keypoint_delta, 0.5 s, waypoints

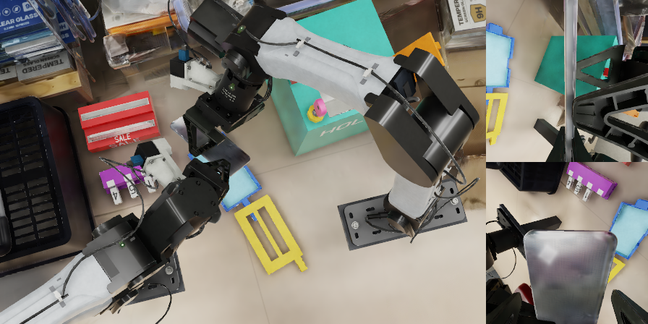R -50 879 192, -39 77 -51, 52 64 57, 89. L -33 870 141, 44 64 63, 38 -77 52, 7. Camera 1157, 0 99 17, 100 0 0

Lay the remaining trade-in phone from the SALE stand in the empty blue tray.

R498508500498495496508501495 L500501500496505498502494505
